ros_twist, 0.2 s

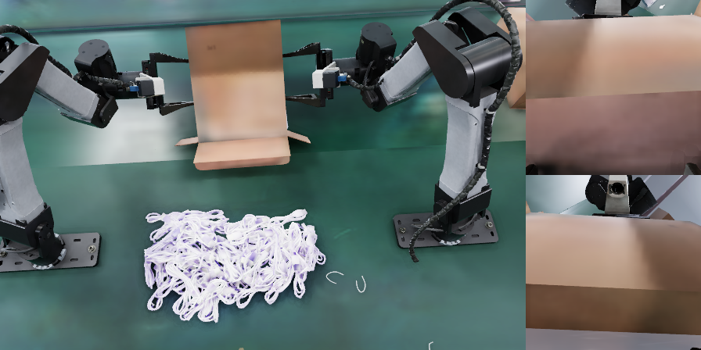R 320 -106 120, -1 100 -5, 71 4 71, 86. L 328 110 110, 4 -100 -6, -74 1 -67, 85. Camera -235 -30 809, 43 -1 -90, -6 -100 -2

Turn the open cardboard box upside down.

right_twist: {linear: {x: -0.026, y: 0.001, z: 0.009}, angular: {x: -0.02, y: -0.18, z: 0.00}}
right_gripper: {position: 0.085}
left_twist: {linear: {x: -0.025, y: 0.001, z: 0.010}, angular: {x: -0.01, y: -0.18, z: 0.00}}
left_gripper: {position: 0.086}
